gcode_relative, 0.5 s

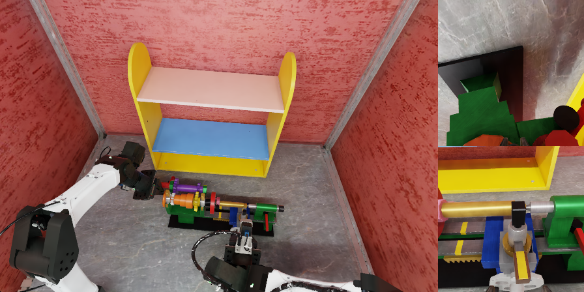R 217 -119 148, 92 -8 -38, -8 -100 1, 34. L 356 176 136, 18 -45 -87, 97 -8 24, 9. Camera -60 -33 882, 66 0 -75, 4 -100 3

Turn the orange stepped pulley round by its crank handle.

T1 G91 G1 X0.0 Y0.0 Z0.0 A0.0 B0.0 C0.0 S34.1
T2 G91 G1 X0.1 Y0.4 Z0.3 A0.0 B0.0 C0.0 S0.0
